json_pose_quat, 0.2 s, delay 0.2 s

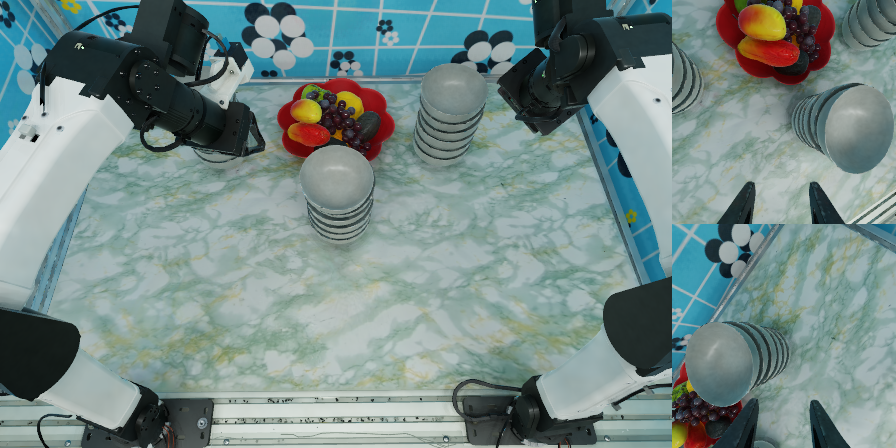R 436 -292 250, 52 -17 -84, -72 -62 -31, 37. L 375 131 242, 32 -37 -87, -35 -90 25, 38. Camera 4 -2 711, 45 0 -89, -1 -100 -1
{"right": {"position": [0.436, -0.292, 0.250], "rotation": [0.041, -0.856, 0.432, -0.283], "gripper": 0.037}, "left": {"position": [0.375, 0.131, 0.242], "rotation": [0.163, 0.955, -0.152, 0.195], "gripper": 0.038}}

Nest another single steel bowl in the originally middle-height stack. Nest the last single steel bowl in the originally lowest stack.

{"right": {"position": [0.428, -0.292, 0.243], "rotation": [0.036, -0.863, 0.426, -0.270], "gripper": 0.038}, "left": {"position": [0.363, 0.132, 0.240], "rotation": [0.163, 0.955, -0.171, 0.181]}}
